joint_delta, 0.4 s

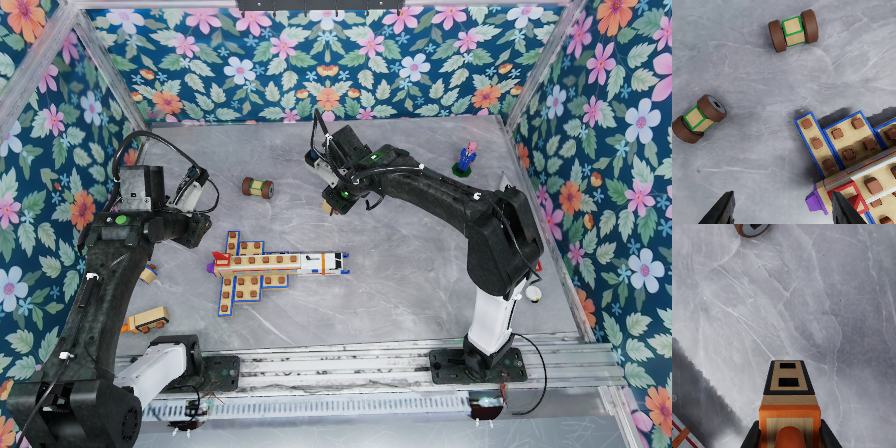R joints 39 106 89 -43 1 -11, 361 -9 150, 37 30 -88, 76 -64 10, 31. L joints 1 58 54 -49 9 27, 275 285 203, 58 -13 -81, -44 -88 -16, 53. Camera -148 10 877, 51 -2 -86, -3 -100 1

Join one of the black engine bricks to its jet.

R480615672347430284469 L567579555363460401499
